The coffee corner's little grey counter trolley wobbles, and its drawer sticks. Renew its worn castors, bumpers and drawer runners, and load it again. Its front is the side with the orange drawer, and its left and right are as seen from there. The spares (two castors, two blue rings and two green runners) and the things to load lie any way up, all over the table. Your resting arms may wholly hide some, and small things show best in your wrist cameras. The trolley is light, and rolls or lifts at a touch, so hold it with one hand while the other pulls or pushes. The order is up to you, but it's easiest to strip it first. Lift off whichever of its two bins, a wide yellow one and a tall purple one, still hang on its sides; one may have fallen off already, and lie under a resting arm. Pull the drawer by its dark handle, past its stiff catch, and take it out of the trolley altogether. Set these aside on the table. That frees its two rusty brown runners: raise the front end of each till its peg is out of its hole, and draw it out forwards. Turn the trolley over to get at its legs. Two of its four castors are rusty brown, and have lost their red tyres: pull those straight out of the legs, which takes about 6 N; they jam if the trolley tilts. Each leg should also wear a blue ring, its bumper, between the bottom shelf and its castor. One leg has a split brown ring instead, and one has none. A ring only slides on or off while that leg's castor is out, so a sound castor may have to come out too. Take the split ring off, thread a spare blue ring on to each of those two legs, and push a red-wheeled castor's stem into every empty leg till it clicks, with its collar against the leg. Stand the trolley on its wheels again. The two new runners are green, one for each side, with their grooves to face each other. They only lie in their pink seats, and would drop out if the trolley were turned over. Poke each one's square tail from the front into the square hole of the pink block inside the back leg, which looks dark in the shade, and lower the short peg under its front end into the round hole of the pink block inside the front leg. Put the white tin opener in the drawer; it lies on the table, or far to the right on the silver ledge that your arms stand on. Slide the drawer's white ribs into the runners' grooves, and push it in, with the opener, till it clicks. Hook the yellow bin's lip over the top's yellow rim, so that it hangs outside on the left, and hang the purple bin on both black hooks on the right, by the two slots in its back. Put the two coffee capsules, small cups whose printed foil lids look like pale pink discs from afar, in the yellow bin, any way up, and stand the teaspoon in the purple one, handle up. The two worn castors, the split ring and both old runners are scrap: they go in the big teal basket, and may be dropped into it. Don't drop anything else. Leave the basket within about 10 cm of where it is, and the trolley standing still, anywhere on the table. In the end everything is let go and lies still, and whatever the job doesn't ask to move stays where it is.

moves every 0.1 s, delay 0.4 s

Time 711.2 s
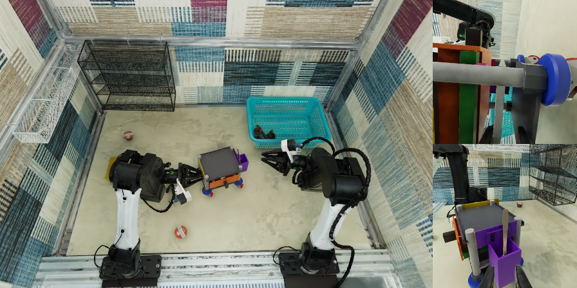C555 R544704381401498516516502599020 L490727373600502507499600492021

L498494500503498500500
L498494499
L498494499
L498494500
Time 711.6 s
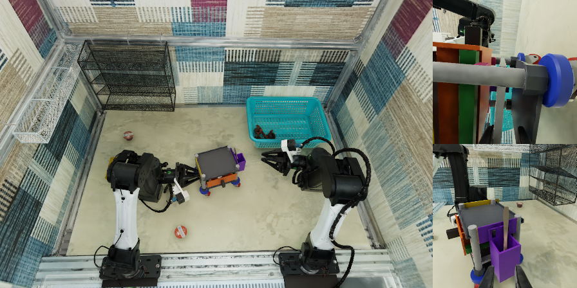C555 R544704381401498516516502599020 L488727373600502509499600491021

L499494501
L500495501503500499500
L500495501503500499500
L500495501503501499500
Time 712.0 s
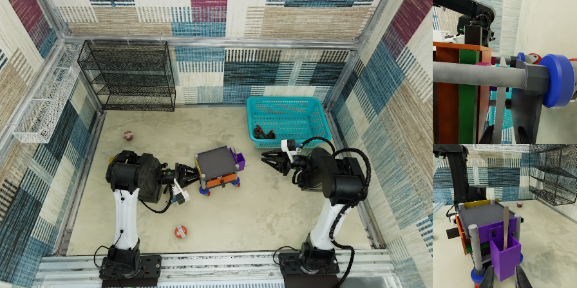C555 R544704381401498516516502599020 L487727373599502511499600491021

L500495501503500499500
L500495501503500499500
L501495501
L501496501
L501498500
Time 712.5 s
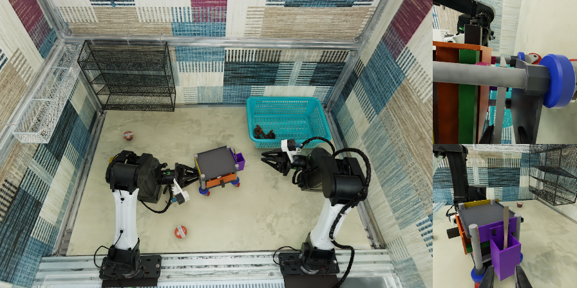C555 R544704381401498516516502599020 L487727373599502511499600491021

L501499500
hold
hold
L500499500
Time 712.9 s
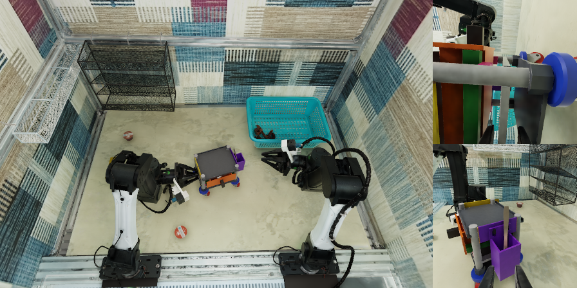C555 R544704381401498516516502599020 L487726374599501511499600493021

L500498500
L496498502500499500500
L491499504500497500500
L486500506499496500500
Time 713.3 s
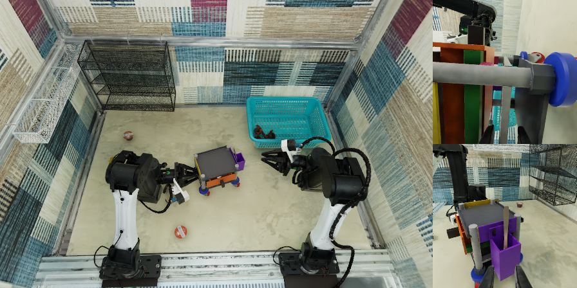C555 R544704381401498516516502599020 L487726374599501511499600493021

L484502506498495501500
L486502503498496501500
L489503501498497501500
L491505500498497500500
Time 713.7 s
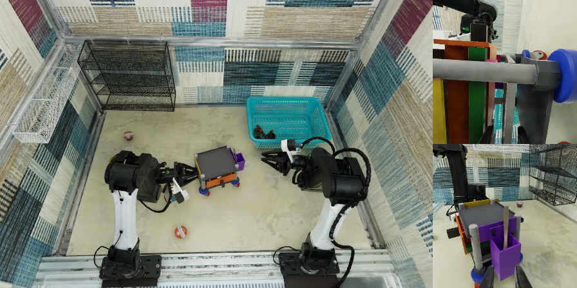C555 R544704381401498516516502599020 L485725375599501513500600494021

L491507500497497500500
L490507500497497501500
L490506500497497500500
L492506500498498500500
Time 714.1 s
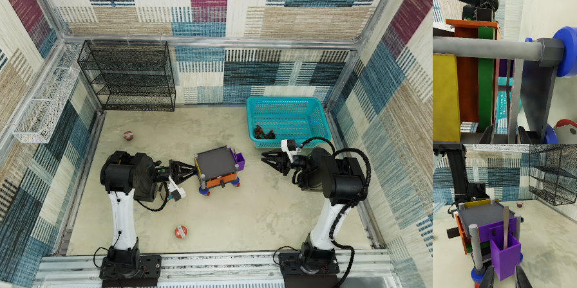C555 R544704381401498516516502599020 L482724377598501518500600494021

L496505498
L498505497
L499505497
L499506497
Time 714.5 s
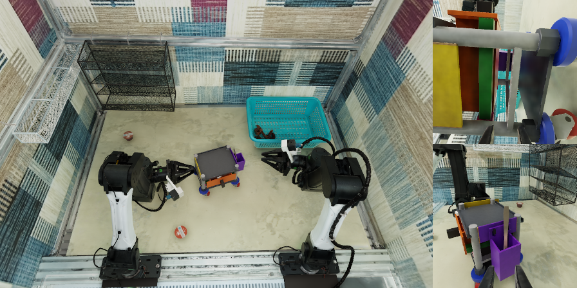C555 R544704381401498516516502599020 L479724378598501521500600493021

L499506497
L499505497
L499505498
L499504499
L499503500
L499503499
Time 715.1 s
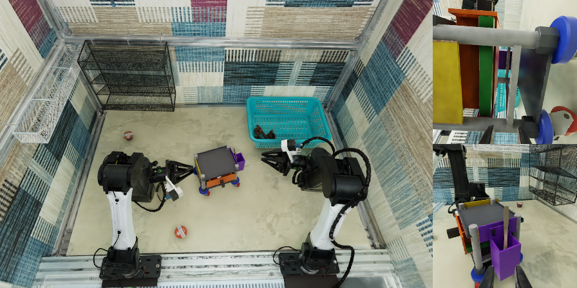C555 R544704381401498516516502599020 L479724377598501521500600493021

L500503499
L500503499
L500503499
L500502499
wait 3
L490498499494494499536
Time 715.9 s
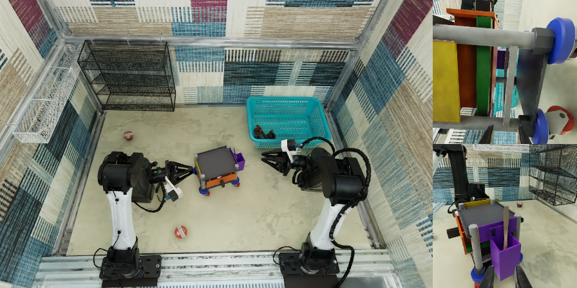C555 R544704381401498516516502599020 L478725377598502521500600492021

L480496498488489498536
L472493498483484497520
L469486502483482496500
L470482504483481495500
L470485504481481495500
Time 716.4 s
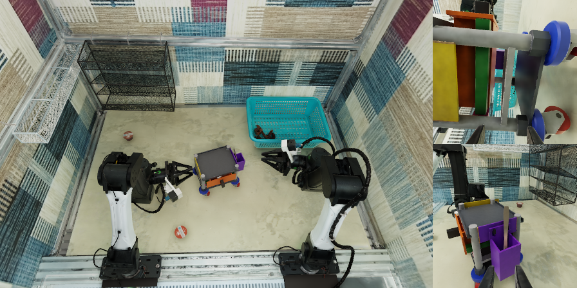C555 R544704381401498516516502599020 L476727375597503523500599485056

L470489503479480494500
L469491503478480493500
L468493503478480492500
L468495502478480491500
